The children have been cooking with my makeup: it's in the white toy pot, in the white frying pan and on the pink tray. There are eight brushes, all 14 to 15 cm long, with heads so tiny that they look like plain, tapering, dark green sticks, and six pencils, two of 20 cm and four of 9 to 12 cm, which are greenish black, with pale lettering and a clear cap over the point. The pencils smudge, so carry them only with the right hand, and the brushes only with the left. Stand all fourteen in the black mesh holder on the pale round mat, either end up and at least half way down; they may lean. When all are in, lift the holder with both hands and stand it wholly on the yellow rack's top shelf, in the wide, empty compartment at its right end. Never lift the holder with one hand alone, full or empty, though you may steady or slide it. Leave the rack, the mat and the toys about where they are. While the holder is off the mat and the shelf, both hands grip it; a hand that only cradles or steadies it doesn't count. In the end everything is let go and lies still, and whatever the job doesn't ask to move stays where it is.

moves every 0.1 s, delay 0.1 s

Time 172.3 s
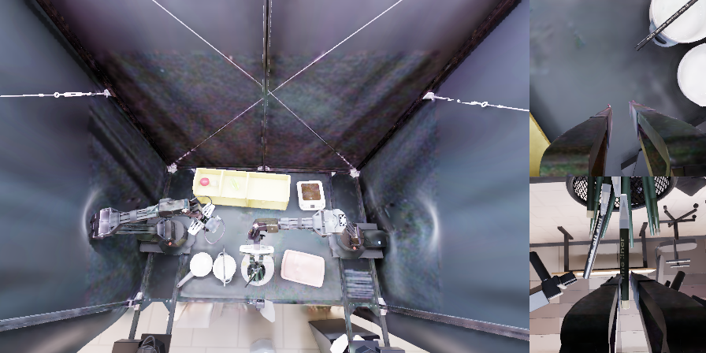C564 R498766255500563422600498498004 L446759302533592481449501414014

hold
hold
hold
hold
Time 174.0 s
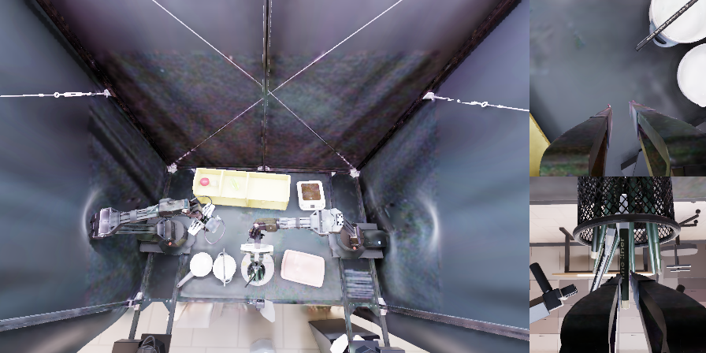C564 R498778258498563422600501499004 L447759302534592481449501414014

R501523503
R501516501
R502512500
R502510500500499498514
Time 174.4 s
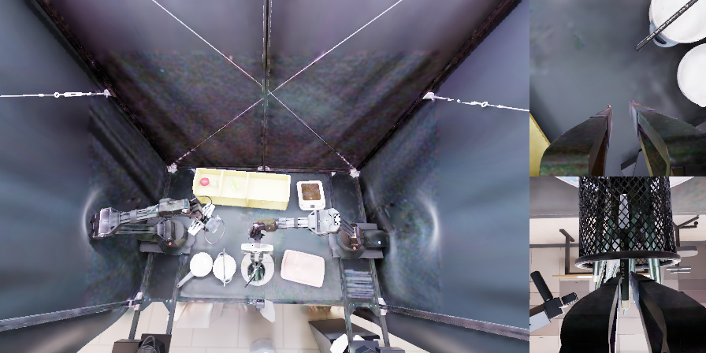C564 R498782258498563422600501498004 L447759302534592481449501414014

R502508500500499498511
R501508500500499498507
R501508500
R501506500
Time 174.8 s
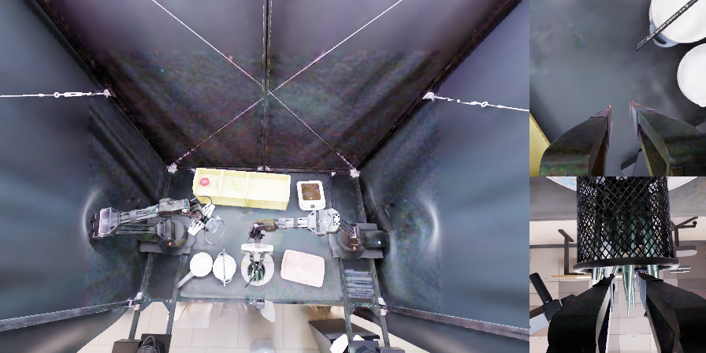C564 R498783258499562422600500499015 L447759302534592481449501414014

R500502500
R500496504
R500489509
R494475513502501502500
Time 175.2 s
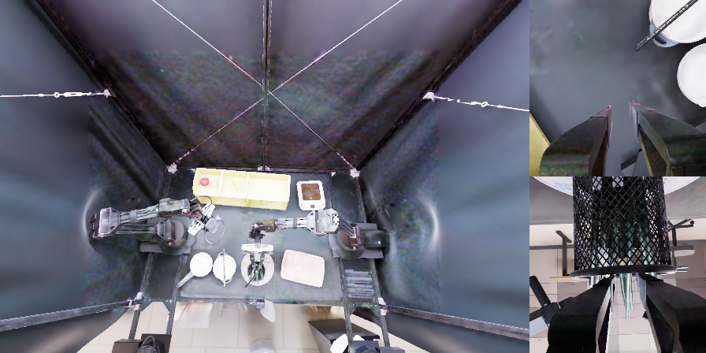C564 R499784259501562422600499500015 L447759302534592481449501414014

R489463515504502504500
R478460509509502510509
R470463503513501515509
R465471499515501517505
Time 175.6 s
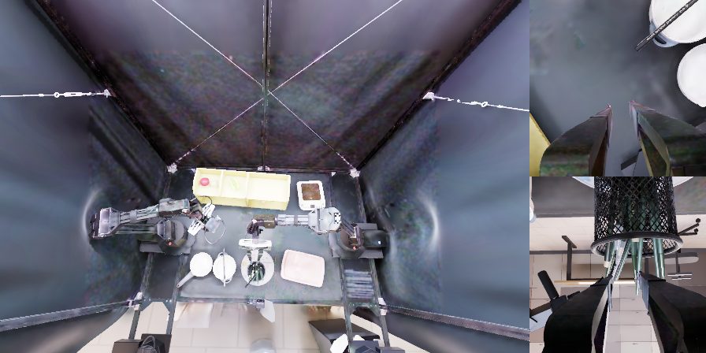C564 R492775265494569428600506497023 L447759302534592481449501414014

R464475493516501518500
R463489492516501518500
R462503493517501518500
R464518494516501516500
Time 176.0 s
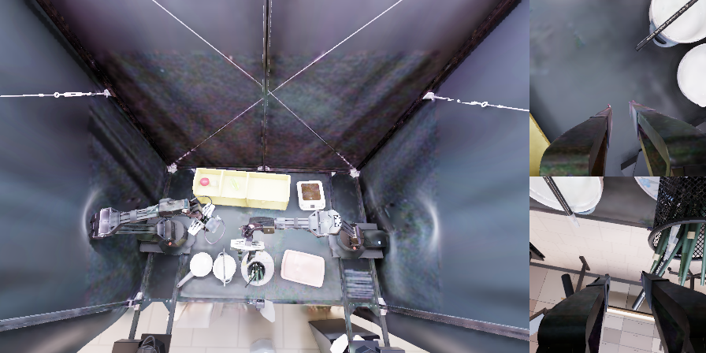C564 R482771264480578441597524499023 L447759302534592481449501414014

R466524495514501515500
R473521494511500512500
R476518495510500511500
R478516495509500510500
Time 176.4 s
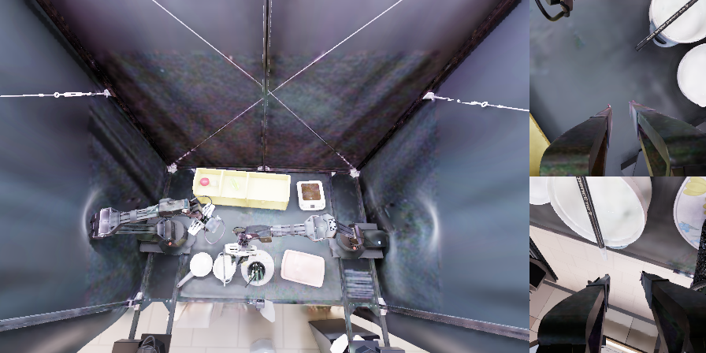C564 R471780263468583454593538502023 L447759302534592481449501414014

R481514494509500509500
R484511494507499508500
R486506494506499507500
R488504495505499507500
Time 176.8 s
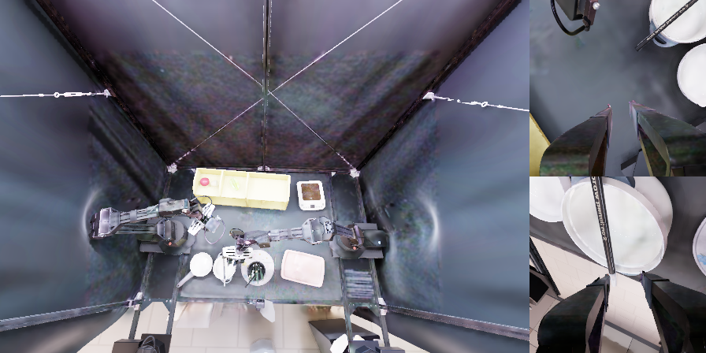C564 R466786263461584462589545506023 L447759302534592481449501414014

R490501495504500506500
R491502494503500505500
R493503494503499504500
R493502494503499504500
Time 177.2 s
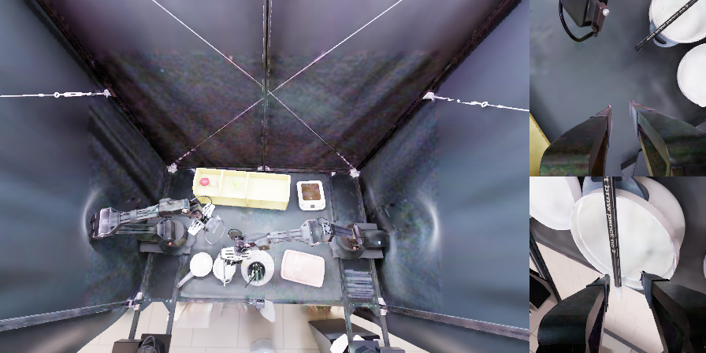C564 R463789263457583465587549507023 L447759302534592481449501414014

R492501494503499504500
R493499495502500504500
R495496494501500503500
R497494494
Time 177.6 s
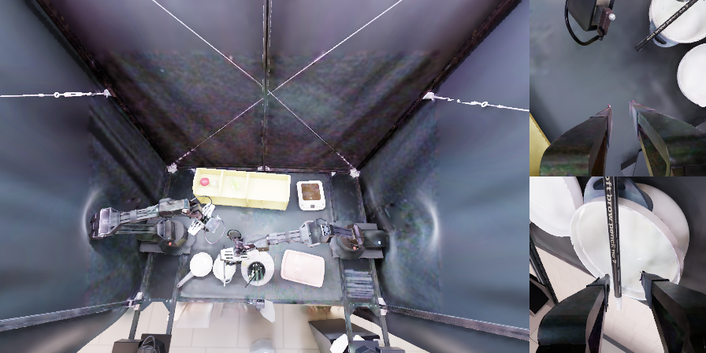C564 R461791263455583467586550509023 L447759302534592481449501414014

R498495494
R498495494
R498494494
R499495495
R498495497
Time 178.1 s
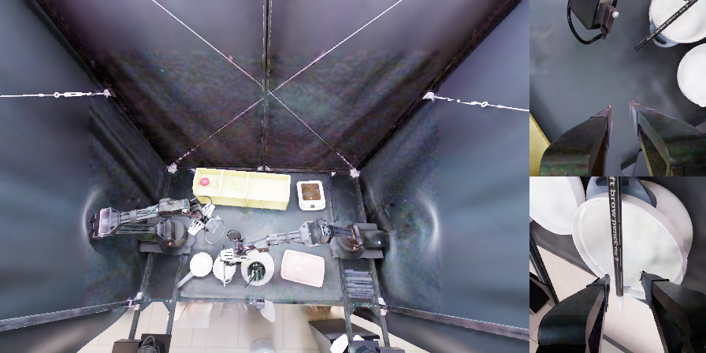C564 R461790262454583468586551509023 L447759302534592481449501414014

R499496499
R499497501
R500497500
R500497501
R500498501
R500498501
R500498501
R500498501
R500498501
R500498501
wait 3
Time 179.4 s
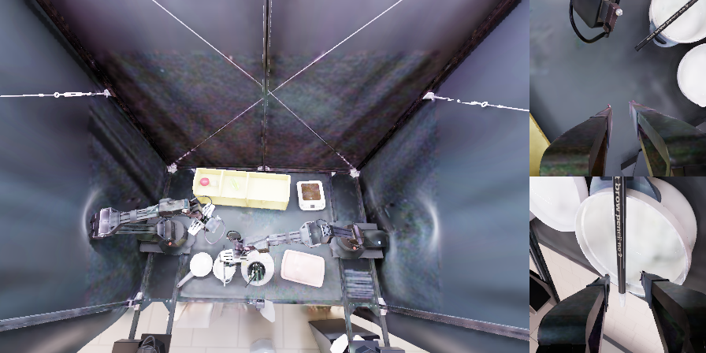C564 R461790262454582468585552509023 L447759302534592481449501414014

hold
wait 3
R496506500 L497499507501498502500
R492511499 L496497513502495504500
R489516499 L492494524504490508500
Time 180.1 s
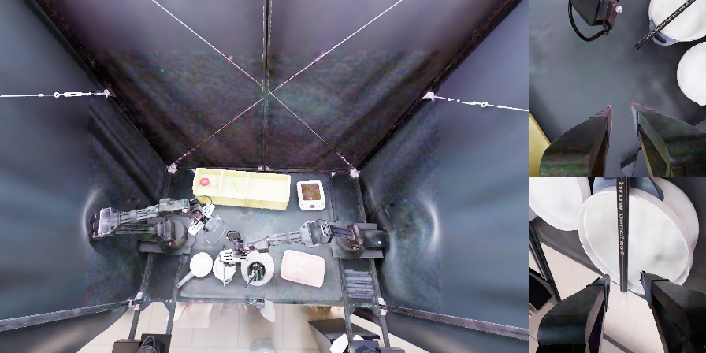C564 R460789261453582467585553509023 L445759303532593482450500413014

R489522499 L491492533506487511500
R489524499 L492492531506488510500
R489523500 L494493526505491508500
R494519500 L497494516503495504500
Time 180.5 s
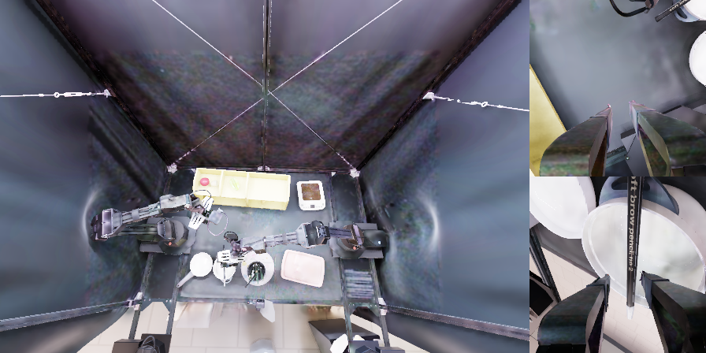C564 R456793261453582467585553509023 L442758311523597490461500408014

R497512500 L499496508501497501500
R498508501 L501496504
R499509501 L501496503
R499510501501500499477 L501496503
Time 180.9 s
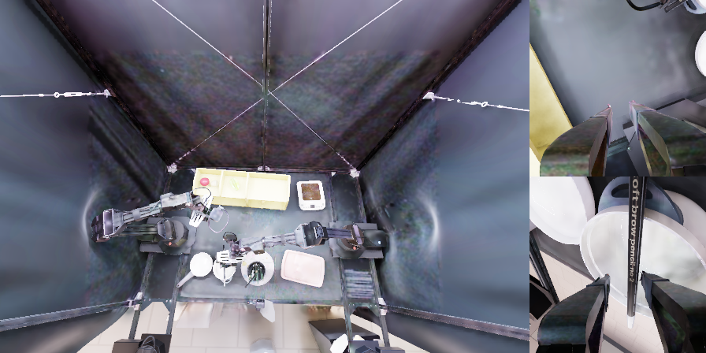C564 R455795261453582467585553509023 L441757313520598492464500407014

R499510501501500499477 L502496503
R500507500500500499489 L501497502
R500505500500500499495
R501506500500500499495
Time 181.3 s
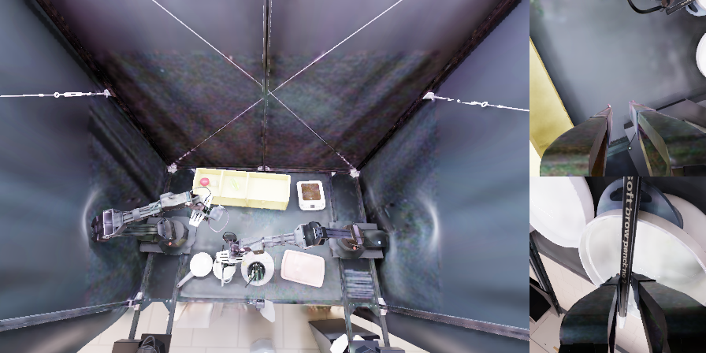C564 R455796261453582468585553510005 L442756314521597492464500407014

R501505500500500499495
R501504500
R501504500
R505495501
R507486502
R509472503501498501495
R510458502502496504495
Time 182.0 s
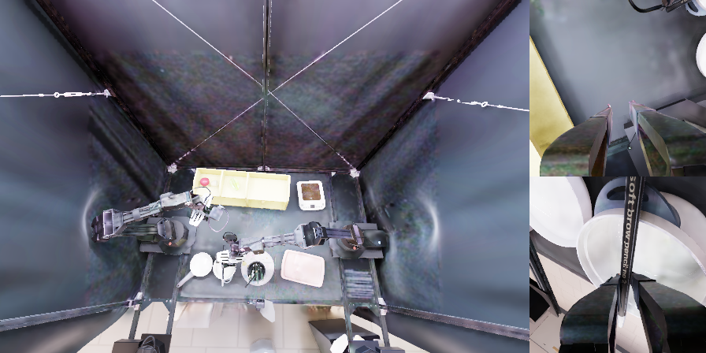C564 R456795261454583468585551510005 L442756314521597493465500406014

R506454502502496506495
R507453501503493508495
R508452501505491510495
R509447500505490511495
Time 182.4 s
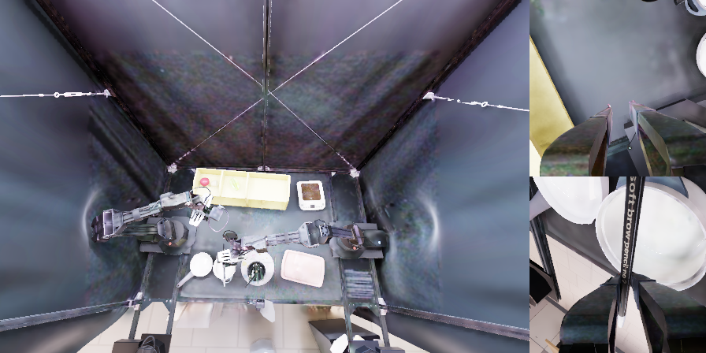C564 R458784261452581467582555517005 L442756314521597493465501406014

R506459500503494508495
R507461500503493508495
R510458499504491509495
R510449499504490511495
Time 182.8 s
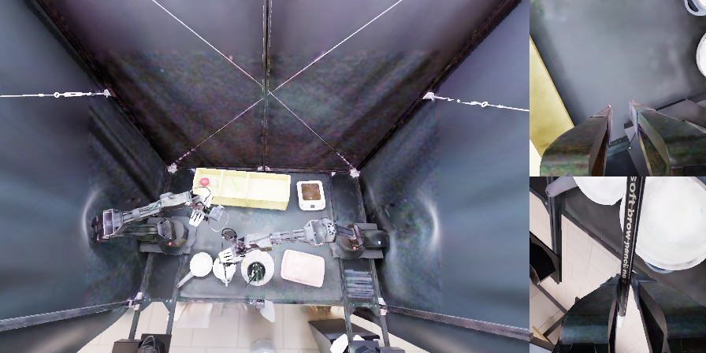C564 R460773261448578466574561528005 L442756314521597493465501406014

R511446499505489512495
R513448500506488513495
R511458501504490510495
R512468501504489512495
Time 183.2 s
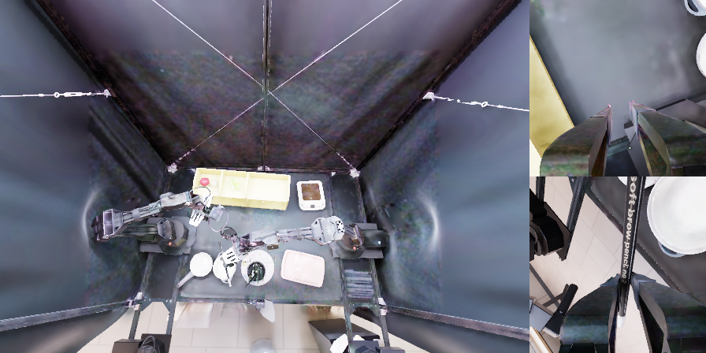C564 R463758260443574463561568541005 L442756314521597493465501406014

R513476501506487513495
R514478501507486515496
R515478500506486516496
R515480500506486516496
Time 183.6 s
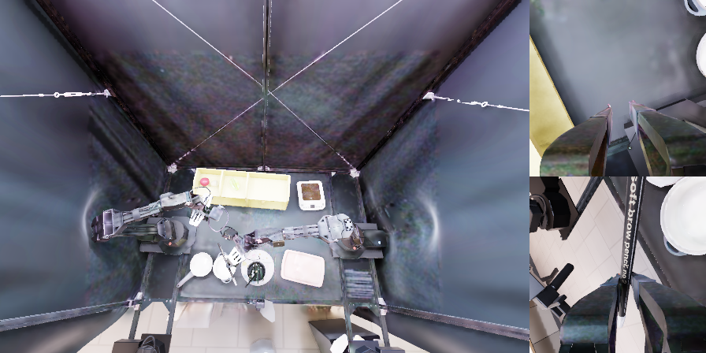C564 R468752259439567458539571558005 L442756314521597493465501406014

R515480500506486516496
R515482500506486515496
R515482500506486515496
R515486501506486515496
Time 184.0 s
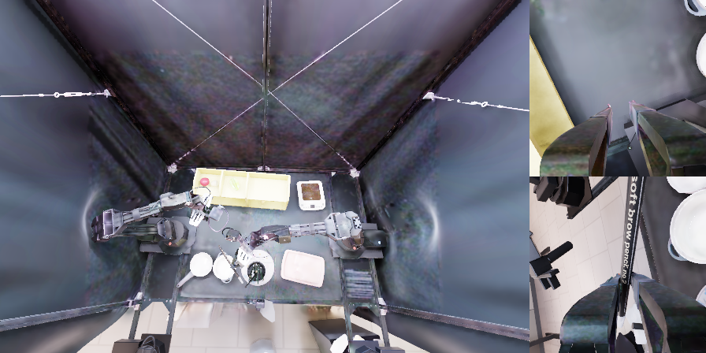C564 R472748259437561452516571569005 L442756314521597493465501406014

R515488500506486515496
R516491500505486514496
R516492500505486514496
R516494500505486514496
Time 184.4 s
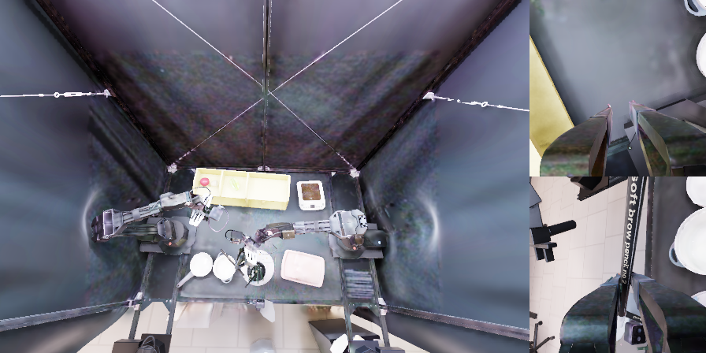C564 R477746258437554445490565576005 L442756314521597493465501406014

R516494499505486514496
R516494499505486514496
R516494499505486514496
R516495499505486514496
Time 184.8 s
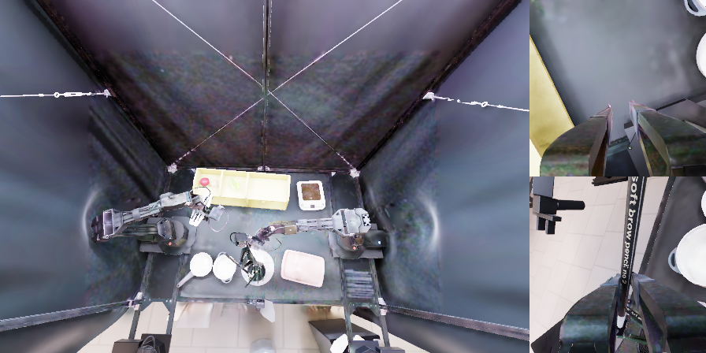C564 R482746258439549437464554576005 L442756314521597493465501406014

R516495499505487513496
R512495499503491509496
R510494499502492507496
R510495499502492508496
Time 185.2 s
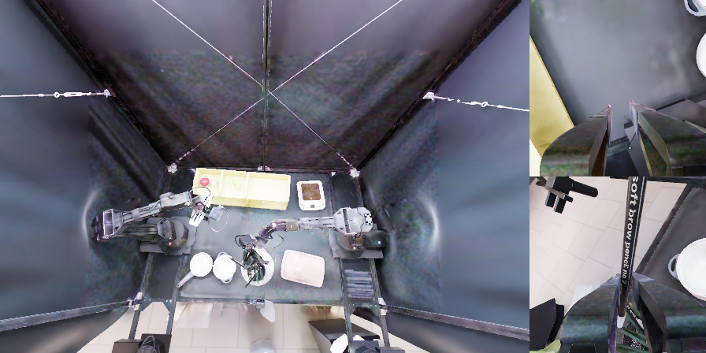C564 R486746257442545432446542573005 L442756314521597493465501406014

R511496499503491509496
R509496500502494506496
R509496500501494505496
R509496499502493506496
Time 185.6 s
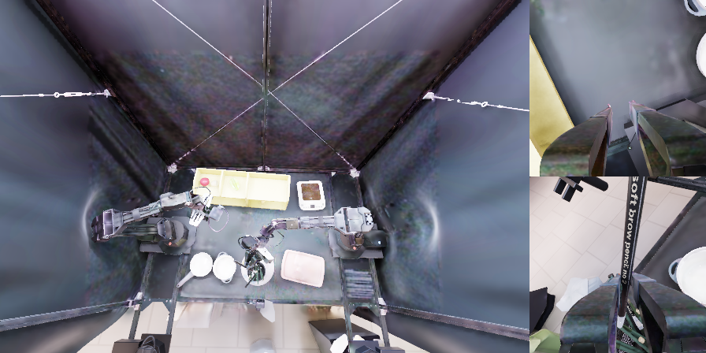C564 R489746257446543428436534569005 L442756314521597493465501406014

R507495500501496505496
R505496500
R503497500
R502496501
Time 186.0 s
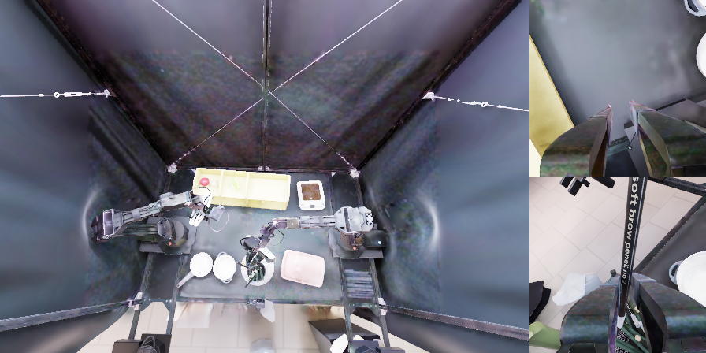C564 R490746257447543426431529566005 L442756314521597493465501406014

R502495500
R502496501
R502497501
R501498500
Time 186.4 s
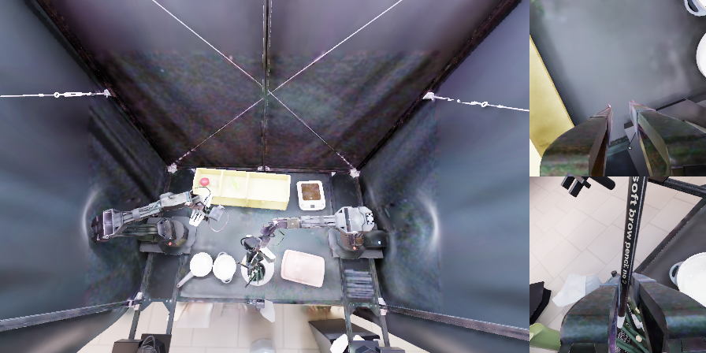C564 R490745257447542426431529566005 L442756314521597493465501406014

hold
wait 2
R503499500501497503496
R505499499503494505496
R510501499505490509496
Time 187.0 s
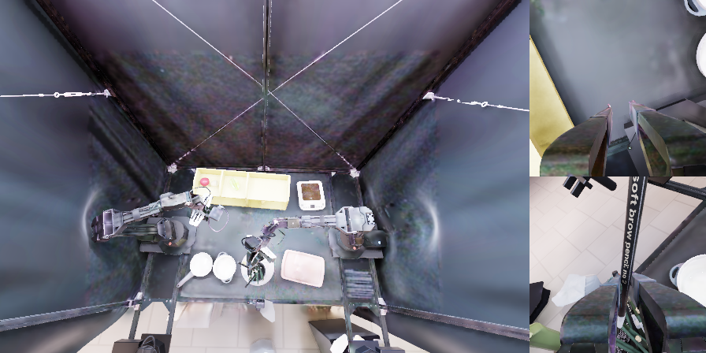C564 R491745256448541425428526564005 L442756314521597493465501406014

R513502499506487512496
R514507499506485513496
R514512499507485512496
R513525498506487510496
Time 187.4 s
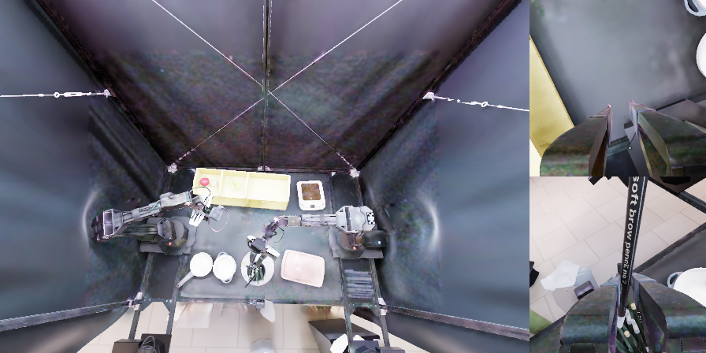C564 R495746256454540421416509553005 L442756314521597493465501406014

R510537498504489507496
R505533499502494503496
R502535501
R501540502
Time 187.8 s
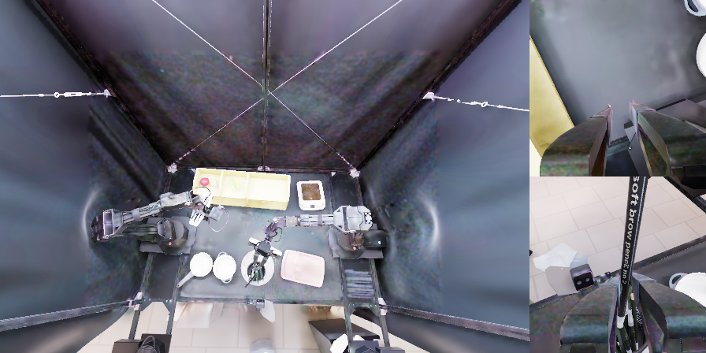C564 R499754256460539417410497543005 L442756314521597493465501406014

R501544503
R501542504
R500539504
R501536503
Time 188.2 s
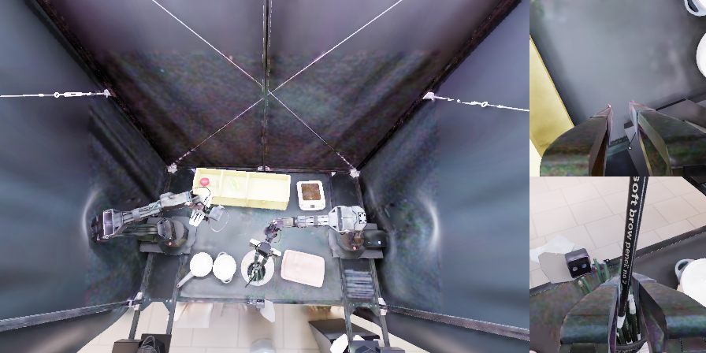C564 R499766257460539417409496542005 L442756314521597493465501406014

R501529503
R501525502
R501522502
R501520501
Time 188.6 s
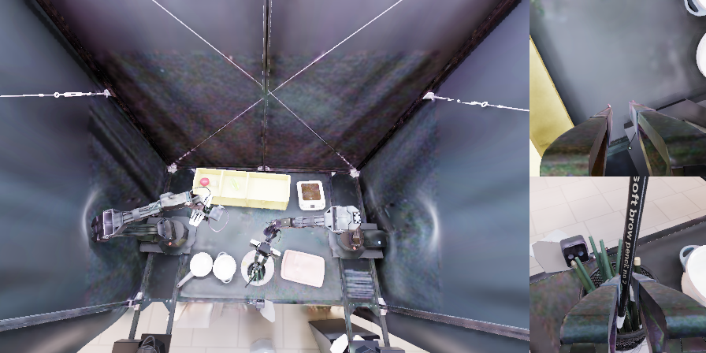C564 R499774257460539417410497543005 L442756314521597493465501406014

R501518501
R502517501
R502516500
R502516500
